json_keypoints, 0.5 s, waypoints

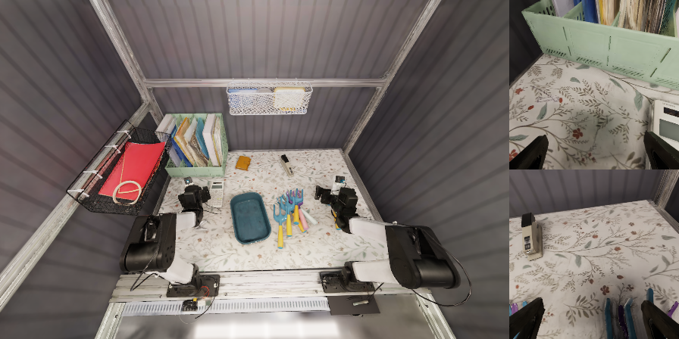R 384 -317 89, 90 -5 -42, -11 -99 -10, 93. L 400 371 65, 80 35 -49, 39 -92 -3, 94. Camera -50 59 796, 63 -1 -78, -2 -100 -1
{"right": {"points": [275.4, -310.1, 140.0, 389.9, -260.6, 94.7, 377.8, -372.7, 83.3]}, "left": {"points": [304.7, 328.9, 124.6, 422.1, 318.9, 63.5, 378.1, 423.5, 67.3]}}

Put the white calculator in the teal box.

{"right": {"points": [232.4, -251.1, 239.2, 308.8, -194.8, 146.6, 307.9, -308.1, 146.1]}, "left": {"points": [347.3, 278.5, 204.7, 408.2, 230.6, 96.9, 397.8, 343.7, 100.6]}}
